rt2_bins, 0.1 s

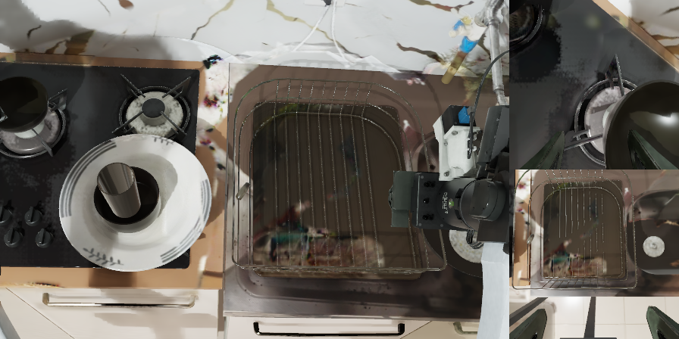R 273 -272 308, 46 2 -89, -1 -100 -3, 92. L 520 446 91, 56 8 -82, 50 -82 27, 61. Camera -14 2 915, 47 -6 -88, -1 -100 7

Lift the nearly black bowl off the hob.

0 135 134 127 137 126 130 0 128 128 128 128 128 128 206
